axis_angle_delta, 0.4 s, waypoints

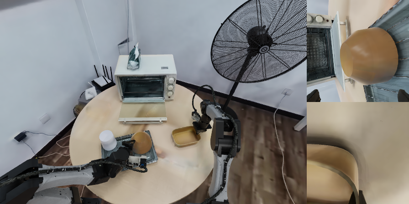R 422 -315 36, -2 12 -99, 29 -95 -12, 3. L 253 69 118, 80 -34 -50, -51 5 -86, 92. Camera -122 -64 873, 70 4 -72, 5 -100 -1

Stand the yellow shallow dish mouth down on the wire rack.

right position: -0.7 1.0 7.9; rotation: 0.14 -0.85 0.52 17.0; gripper: 0.0
left position: -0.6 0.2 4.1; rotation: -0.63 0.76 0.17 14.1; gripper: 9.3
